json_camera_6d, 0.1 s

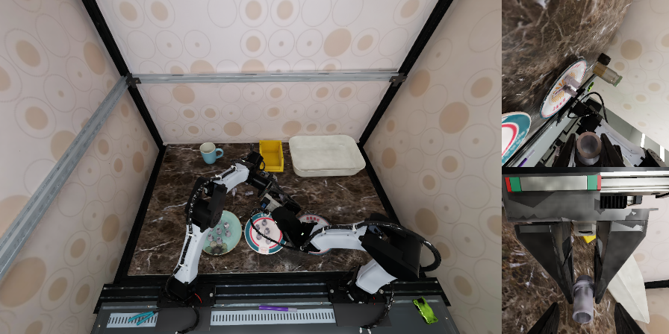R 136 134 861, 1 -53 85, 49 -74 -47, 48. L 130 120 883, 86 50 11, 49 -75 -44, 22. Camera 877, 0 -62 -78
{"right": {"position": [0.136, 0.134, 0.861], "rotation": [-0.872, -0.417, -0.256, 0.489, -0.737, -0.466], "gripper": 0.048}, "left": {"position": [0.130, 0.120, 0.883], "rotation": [0.137, -0.437, 0.889, 0.491, -0.750, -0.444], "gripper": 0.022}}

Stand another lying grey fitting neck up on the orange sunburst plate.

{"right": {"position": [0.136, 0.136, 0.862], "rotation": [-0.879, -0.405, -0.253, 0.478, -0.744, -0.467], "gripper": 0.048}, "left": {"position": [0.130, 0.120, 0.883], "rotation": [0.136, -0.438, 0.889, 0.489, -0.750, -0.444], "gripper": 0.015}}
